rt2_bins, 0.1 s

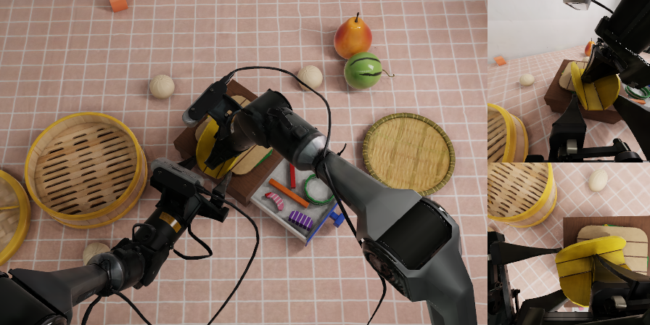R 401 36 105, 26 28 -92, 74 -67 0, 0. L 345 67 108, 79 -48 -37, -52 -86 0, 63. Camera 16 7 941, 38 0 -93, -5 -100 -2

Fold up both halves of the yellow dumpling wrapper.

0 129 127 133 128 128 128 255 128 127 128 127 128 128 34
